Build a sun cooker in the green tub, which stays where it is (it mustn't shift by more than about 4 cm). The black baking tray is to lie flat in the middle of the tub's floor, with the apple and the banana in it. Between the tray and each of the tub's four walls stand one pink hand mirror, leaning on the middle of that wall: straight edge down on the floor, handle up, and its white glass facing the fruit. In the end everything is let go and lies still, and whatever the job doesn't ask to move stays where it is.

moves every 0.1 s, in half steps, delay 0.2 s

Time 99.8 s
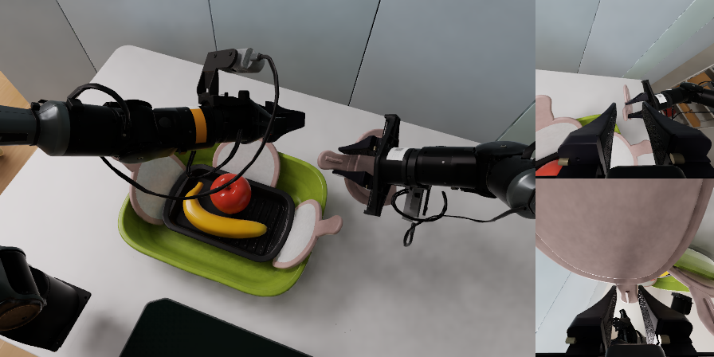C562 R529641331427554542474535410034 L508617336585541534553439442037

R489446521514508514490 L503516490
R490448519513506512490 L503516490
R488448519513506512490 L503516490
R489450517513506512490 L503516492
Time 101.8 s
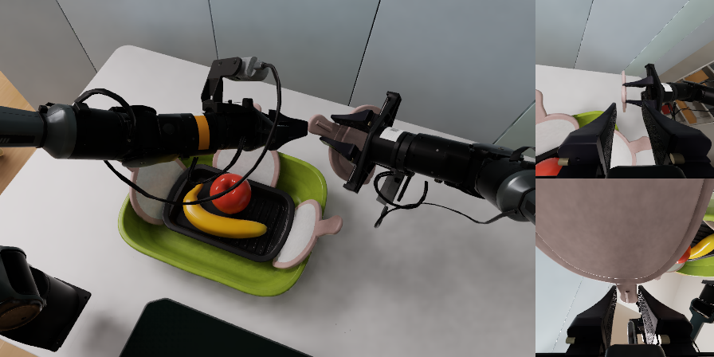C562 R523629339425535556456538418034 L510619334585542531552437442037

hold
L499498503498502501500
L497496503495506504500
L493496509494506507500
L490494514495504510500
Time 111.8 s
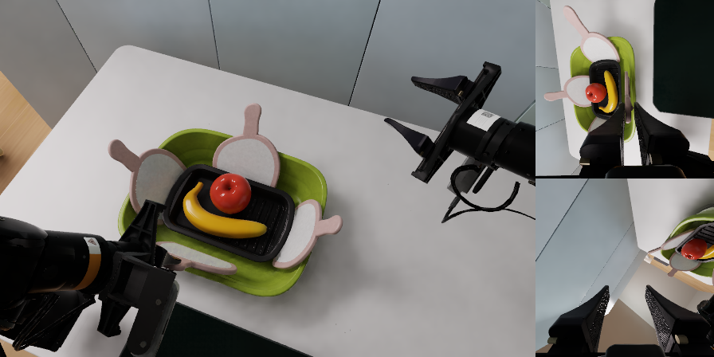C562 R545606333436528571450555433058 L464634284534590525467537413012

L514512503499504492490
L513510501500504494490
L512510504500504496490
L511512507
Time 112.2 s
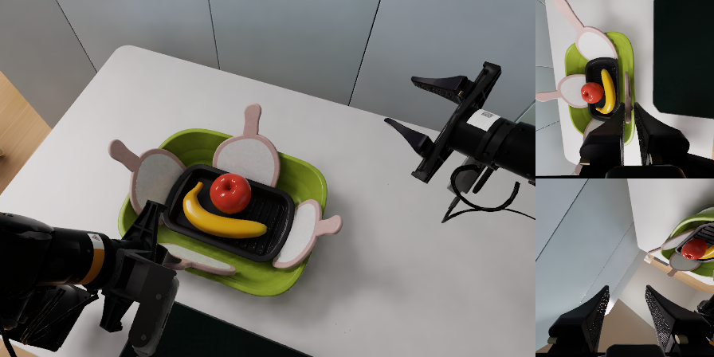C562 R545606333436528571450555433058 L464638284535591523467536413012

L511510507502504495490
L510508505502504495490
L510506505503504497490
L510502505
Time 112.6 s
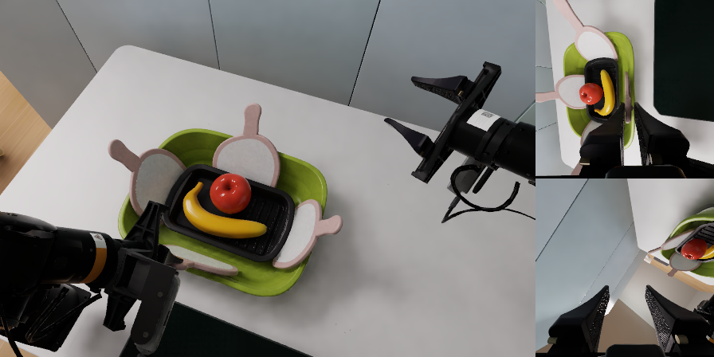C562 R545606333436528571450555433058 L464639285537590523468535412012

L510502503
L507500502
L507500502
L507500502
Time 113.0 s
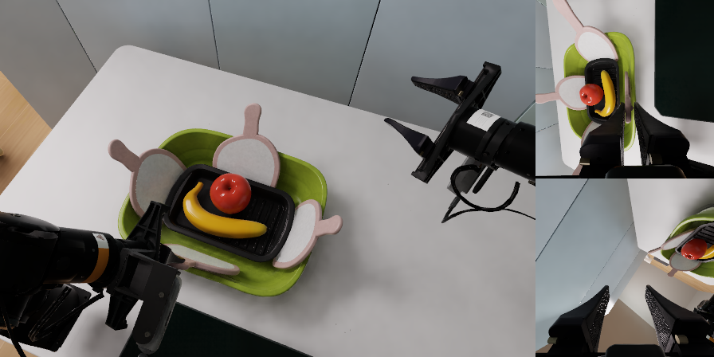C562 R545606333436528571450555433058 L465640285537590523467536413012

L507500502
L507500502
L504498500
hold
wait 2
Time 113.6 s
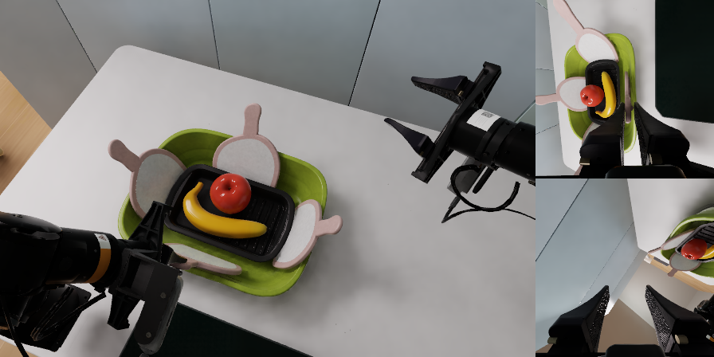C562 R545606333436528571450555433058 L465640285538590523467537413012

L500500500499500498520
L500500500499500498520
L500500500500500500514
hold
hold
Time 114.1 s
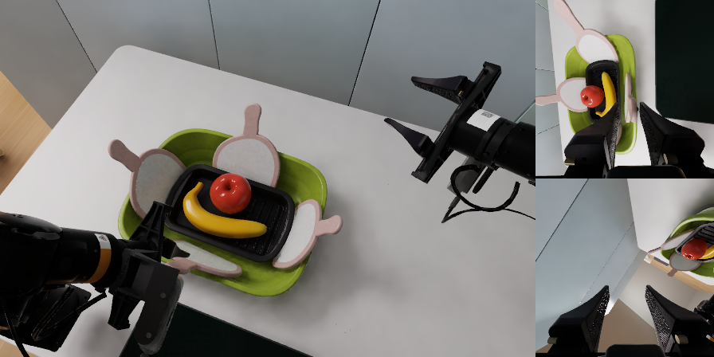C562 R545606333436528571450555433058 L465640285539589523467537413030

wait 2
L495482498
L490466495
L483444494
L480428486
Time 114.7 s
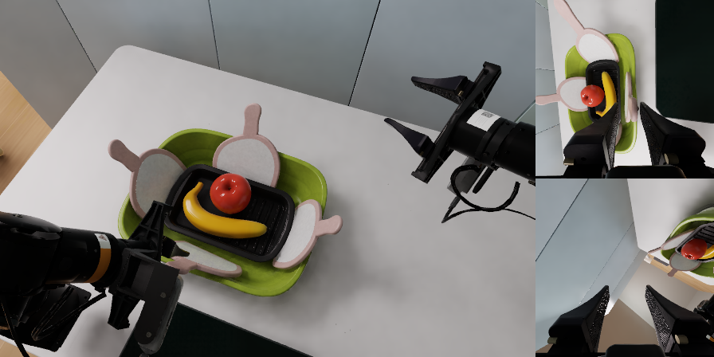C562 R545606333436528571450555433058 L465639286538589524467537413030

L493432511497488497500
L507442540496476495500
L516450560497468493530
L519452568496466491530
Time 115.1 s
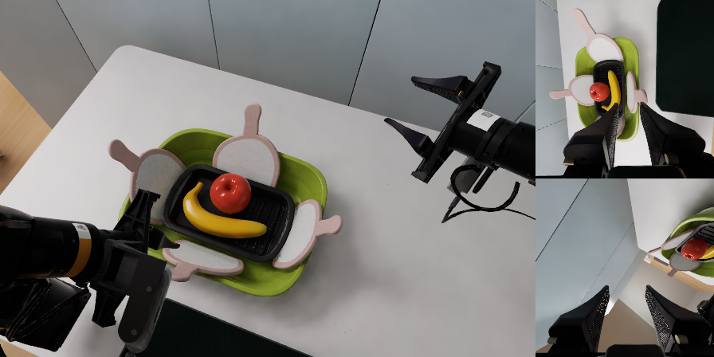C562 R545606333436528571450555433058 L464630287537589526471538412030

L513468546498476494517
L513470546498478494500
L514466554498474494500
L511470547499478496500
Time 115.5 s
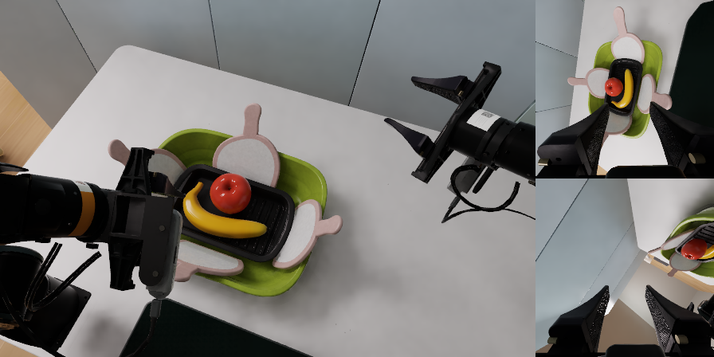C562 R545606333436528571450555433058 L467622297538587532490538408060

L512470549498478494500
L510472550498478494500
L508470550498478494500
L508480531497486497500
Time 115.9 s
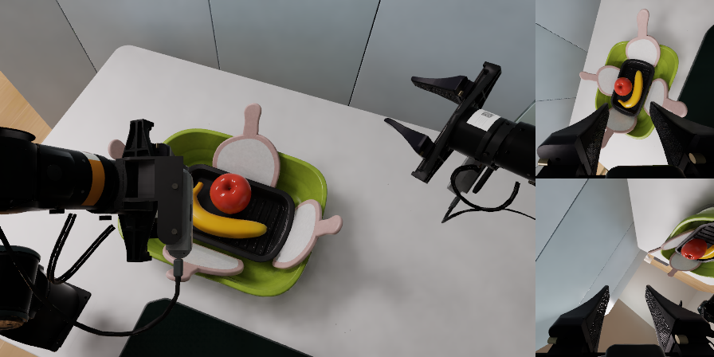C562 R545606333436528571450555433058 L469617307536586537505538407060

L506482526497488497500
L504484522497490497500
L504484522499490496500
L503486520497492497500
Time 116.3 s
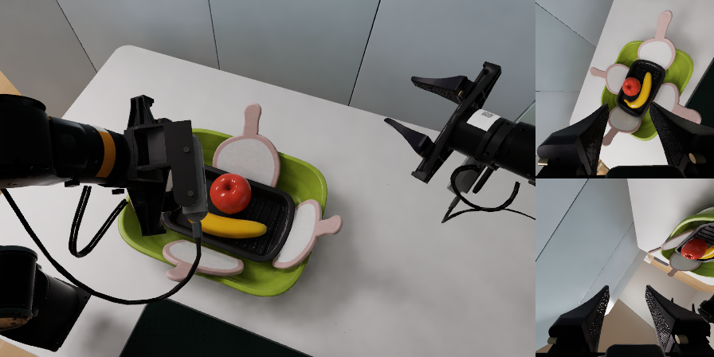C562 R545606333436528571450555433058 L470615312534585539513537408060

L504488516497492497500
L505488513497494497500
L504490511497494497500
L504490511497494497500
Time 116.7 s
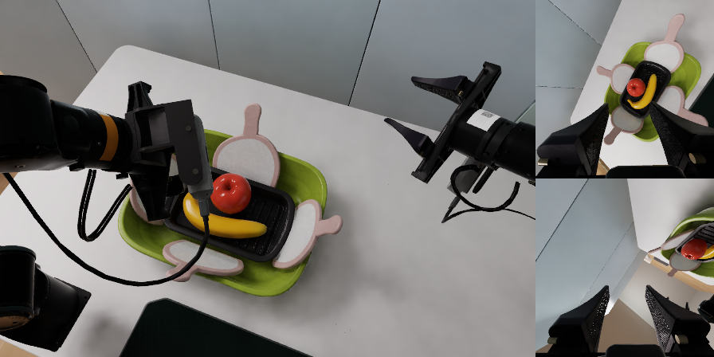C562 R545606333436528571450555433058 L470613316533585541518537409060

L505490509497496497500
L506492504
L504494500
L503496497
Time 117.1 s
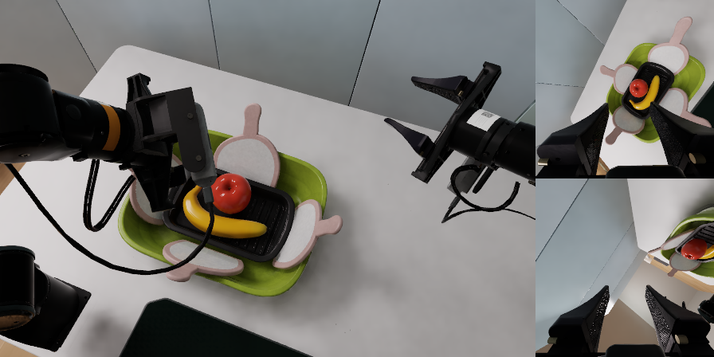C562 R545606333436528571450555433058 L470612319532585542522536410060

L505496496
L505496496
L505496496
L503498497
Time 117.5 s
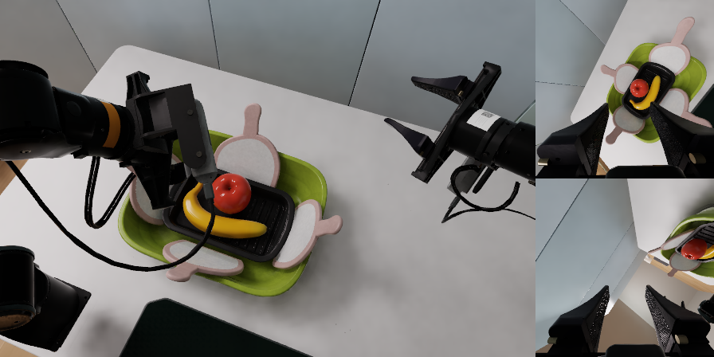C562 R545606333436528571450555433058 L470612319532585542523536410060

hold
hold
hold
hold
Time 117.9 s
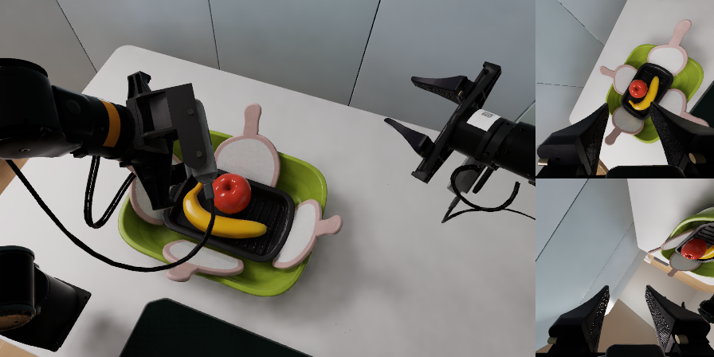C562 R545606333436528571450555433058 L471611319533585541522535409060

hold
hold
hold
hold
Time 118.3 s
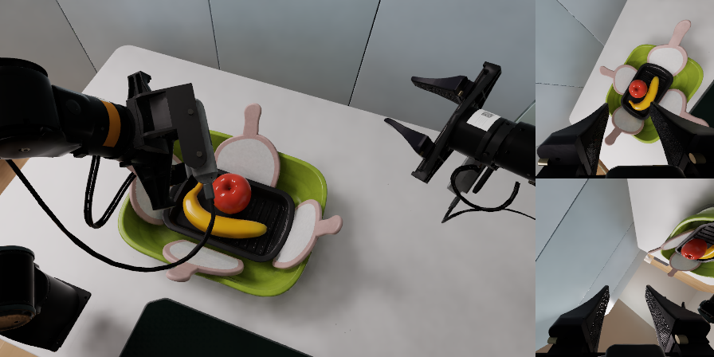C562 R545606333436528571450555433058 L471611318533585541522535409060

hold
hold
hold
hold
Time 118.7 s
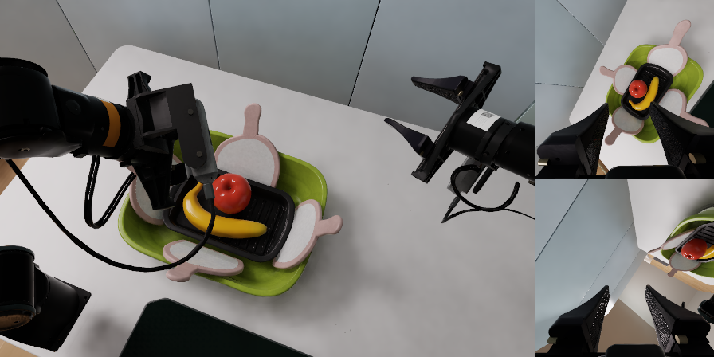C562 R545606333436528571450555433058 L471611318533585541522535409060

hold
hold
hold
hold
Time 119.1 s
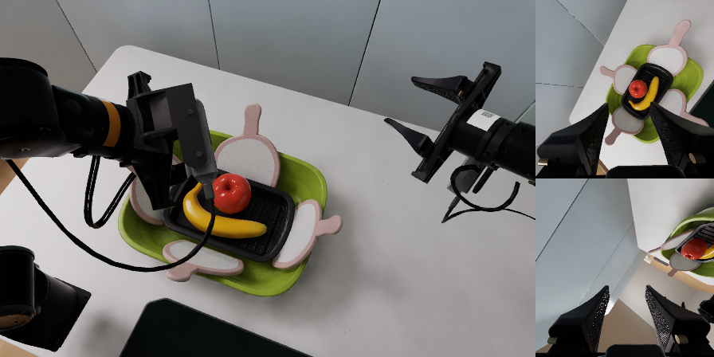C562 R545606333436528571450555433058 L471611318533585541522535409060

done
